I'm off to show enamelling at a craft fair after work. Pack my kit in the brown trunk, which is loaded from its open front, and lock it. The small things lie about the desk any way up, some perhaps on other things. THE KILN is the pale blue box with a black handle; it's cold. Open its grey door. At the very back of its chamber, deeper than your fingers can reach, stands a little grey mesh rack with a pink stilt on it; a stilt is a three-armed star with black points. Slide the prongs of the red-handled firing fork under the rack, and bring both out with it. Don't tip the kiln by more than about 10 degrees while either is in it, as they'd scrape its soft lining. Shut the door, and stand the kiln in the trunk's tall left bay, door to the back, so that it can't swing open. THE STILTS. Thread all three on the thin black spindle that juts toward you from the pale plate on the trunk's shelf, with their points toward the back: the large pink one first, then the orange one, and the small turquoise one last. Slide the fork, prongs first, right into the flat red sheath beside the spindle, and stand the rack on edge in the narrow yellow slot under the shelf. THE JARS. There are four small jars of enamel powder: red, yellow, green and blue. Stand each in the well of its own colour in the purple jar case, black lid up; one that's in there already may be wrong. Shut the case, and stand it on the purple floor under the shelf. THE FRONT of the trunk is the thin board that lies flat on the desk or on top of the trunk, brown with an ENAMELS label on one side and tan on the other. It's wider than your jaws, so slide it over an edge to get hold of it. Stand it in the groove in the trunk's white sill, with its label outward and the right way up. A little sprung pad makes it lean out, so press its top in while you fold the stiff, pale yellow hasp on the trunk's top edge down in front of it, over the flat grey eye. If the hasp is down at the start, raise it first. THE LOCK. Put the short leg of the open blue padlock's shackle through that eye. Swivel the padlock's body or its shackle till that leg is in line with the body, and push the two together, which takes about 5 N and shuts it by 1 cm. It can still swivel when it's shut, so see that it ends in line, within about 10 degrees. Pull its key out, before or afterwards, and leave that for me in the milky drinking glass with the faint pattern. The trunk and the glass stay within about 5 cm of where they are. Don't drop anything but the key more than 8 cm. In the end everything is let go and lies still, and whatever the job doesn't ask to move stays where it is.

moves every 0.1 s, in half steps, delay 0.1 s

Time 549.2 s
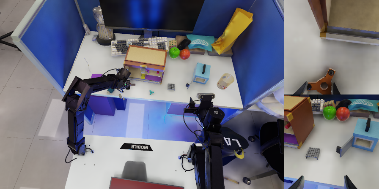C561 R572678347493532594600502507043 L472725394502586551600500496029

L500500498498500500492
L500500498498500500492
hold
hold
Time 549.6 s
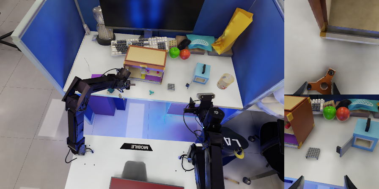C561 R572678347493532594600502507043 L472725394502586551600500496029

hold
hold
R488500507512490491500 L500480498
R477500513521480481500 L500460498
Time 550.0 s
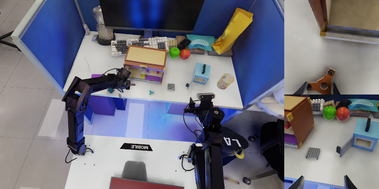C561 R572678347492530595600500508043 L472725394502587550600500496029

R440502529538464468500 L505446480494484472490
R410500545550454459500 L512444461489468445490
R393496554558452455500 L520446457478458431490
R389486558565454452500 L526446465472456427490
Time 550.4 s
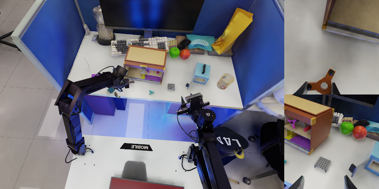C561 R556683355469514594591474533043 L473715388518588545596475512029

R383480560570454454500 L532442470468458428490
R379474557572452456500 L535440472464460428490
R375470555572452456500 L537438478460462430490
R375478553570452456500 L537436482456464430490
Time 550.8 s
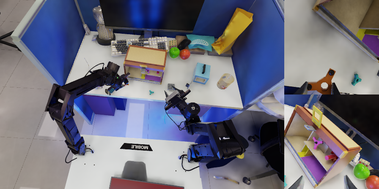C561 R533684368441493581565436542043 L479704383546582534569443544029

R378494549564452454500 L537432488450466433490
R382504547560452453500 L540428494448468433490
R390508542558450453500 L540430502444472435490
R400516540553452451500 L539436510442476437490
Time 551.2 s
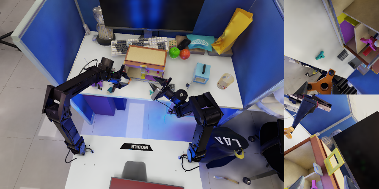C561 R510683380416487553530408525043 L485693382571567522531442575029

R433520522540462460500 L531452520453484448490
R462520508528472470500 L521470523462492462490
R486516499515484483500 L513482515481496479490
R498512498506494492500 L508488504493500490490
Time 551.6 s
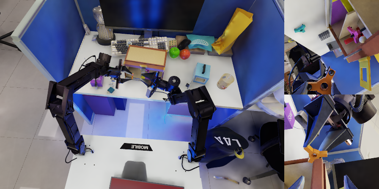C561 R501685383406495533508401508043 L489688386583553514511458590029

R502508498 L506488500500502494490
R502504500 L506490500
L504492500
R502504498 L504492500
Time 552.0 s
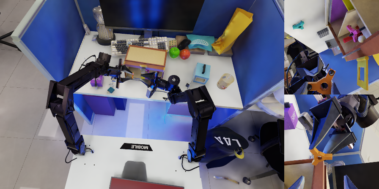C561 R501685383405496532507401508043 L489687386584552514511458590029

L504494500
L502496500
hold
hold
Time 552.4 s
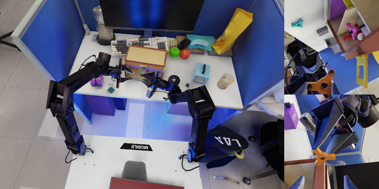C561 R501686383405496532507401508043 L490687386585551514511458590029

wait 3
R478496509
R457494516498500500500
R445494521
R447500523494502500500
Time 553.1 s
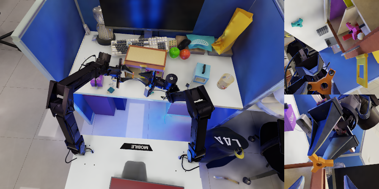C561 R495684385405496531507401508043 L490687386585551514511458590029

R465502518
R481504511
R492502506
R496502504
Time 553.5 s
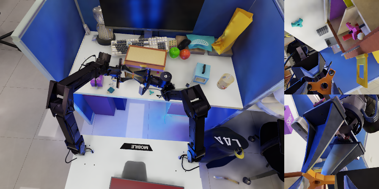C561 R490684387405497532507401510043 L490687386585551514511458590029

R498502502500502500494
R498502502500502502494
hold
hold
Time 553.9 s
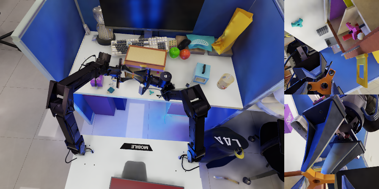C561 R490685388405496532507401510038 L490687386585551514511458590029

hold
hold
R500500500500500500481
R500500500500500500481
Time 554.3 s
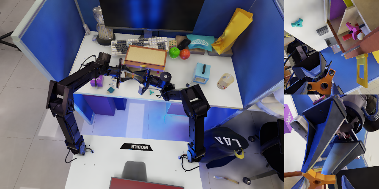C561 R490685388406496533507401510031 L490686386585551514511458590029

R500498500500500500489
R500498500500500500489
R500498500500500500489
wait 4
L500502500500500500514
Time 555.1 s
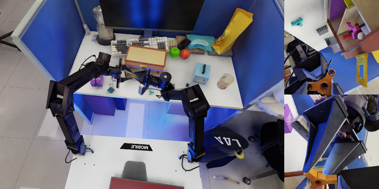C561 R490685388406496533507401510030 L490687386585551513511458590030

L500502500500500500514
L500500502500500500509
hold
hold
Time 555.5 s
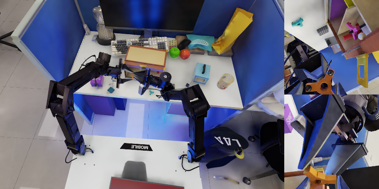C561 R490685388406496533507401510029 L490687386585551513511458590041

hold
L488492499
L476488497
L462478492
L457470488
L473476489
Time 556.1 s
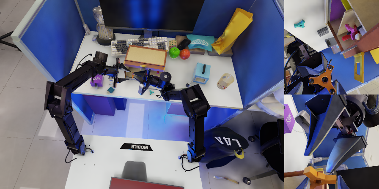C561 R490685388406496533507401510029 L483683385584552515510458590041

L492488492
L502496494
L502494496
L502494496
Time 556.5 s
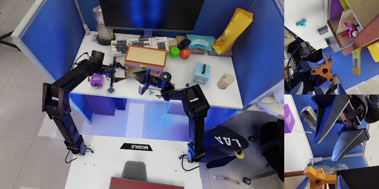C561 R490685388406496533507401510029 L482683385585551514511458590041

L502496496
hold
hold
hold
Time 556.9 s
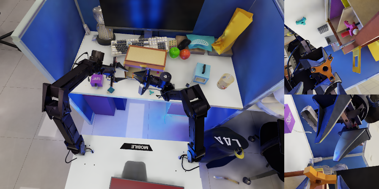C561 R490685388406496533507401510029 L482682385585551513511458590041

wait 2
R500502492482506505490 L490498497511502511500
R501504484467512512490 L480496495523506521500
R505508482443520523490 L461496488544510538500
R513512485428526532490 L447500483557516549500
R518510493424530540490 L435504476563518557500
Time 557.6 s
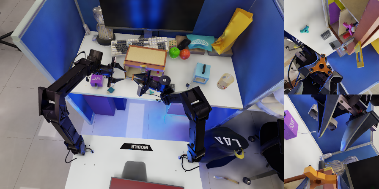C561 R491687383410498544521410539029 L477680382576562522526441577041

R520512497424532544490 L426508472565518559500
R522514501425534548490 L422506470565518561500
R524514503427534550490 L420502474565518561500
R526516507431534554490 L419500476567518558500
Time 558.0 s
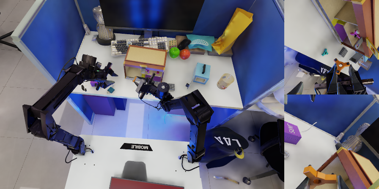C561 R494689382422501562552446566029 L463680374555573541557431545041

R526518507433536558490 L419498478567518558500
R529518508435538562490 L419494478569518558500
R529514510439538563490 L419492480569518560500
R531516514444540567490 L421490480567518560500
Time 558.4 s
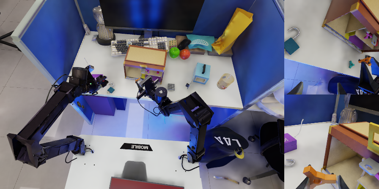C561 R498692383438505578578498562029 L448680366538566565583445508041

R531522514446540569490 L425488482567516560500
R531526514450540571490 L431488484567516560500
R531528516454542573490 L437486485569518560500
R531530518458544574490 L456486494555514549500
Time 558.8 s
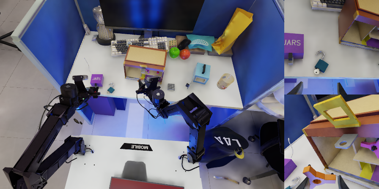C561 R503695386458508590580549533029 L435679361526545585596480481041

R531526522462544576490 L478486501542512536500
R531526526468546578490 L490490505525506521500
R530526528472546578490 L494492506513500509500
R526522533480544573490 L494492508504498504500
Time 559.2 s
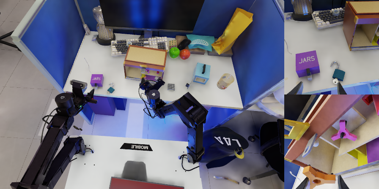C561 R508698391480513597551586499029 L433678360526534591596498473041

R524518539486542569490 L492496506
R518516535490526543490 L494496506
R514514527495512518490 L494496506
R511512525 L494494506
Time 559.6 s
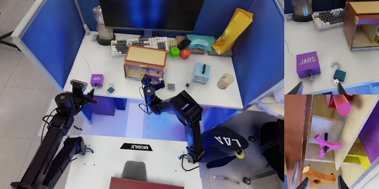C561 R511699397494514599521597487029 L433678360525534590596499473041

R509512526 L496494504
R505510520 L498496502
R503510516
R502510508
